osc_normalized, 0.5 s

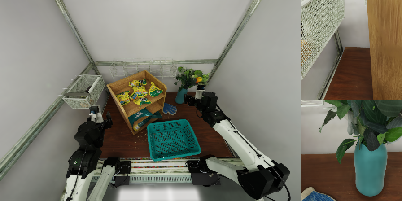R 405 -245 310, 94 5 -34, 2 -100 -9, 89. L 237 341 348, 94 26 -21, 23 -96 -15, 58. Camera -40 57 789, 65 0 -76, -1 -100 -1

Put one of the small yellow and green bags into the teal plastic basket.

[0.000, 0.000, 0.000, 0.000, 0.000, 0.000, -1.00, -0.106, -0.290, 0.535, 0.340, 0.018, -0.452, -0.31]
